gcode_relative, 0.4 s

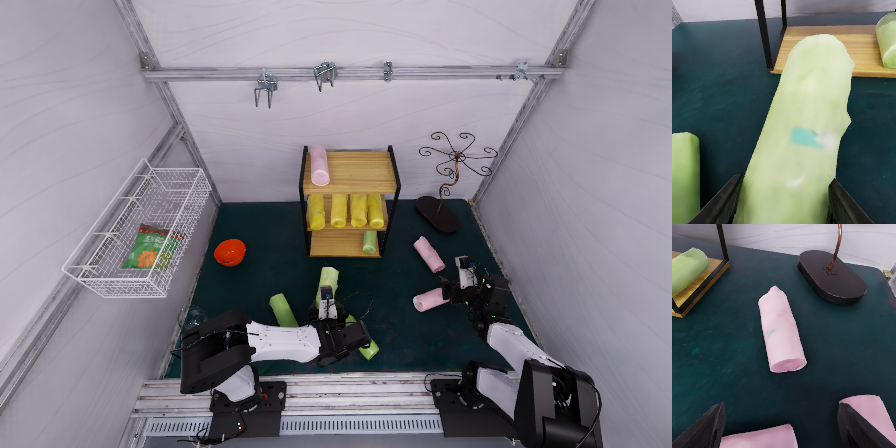R 314 -321 102, 87 13 -47, 17 -98 5, 79. L 228 98 102, 89 14 -43, 12 -99 -8, 52. Camera -133 60 892, 65 0 -76, -1 -100 -1

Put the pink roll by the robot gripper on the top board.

T1 G91 G1 X-24.7 Y-41.7 Z0.0 A-0.1 B0.1 C-2.2 S79.4
T2 G91 G1 X27.5 Y3.2 Z-6.2 A-1.3 B-1.0 C2.2 S12.6
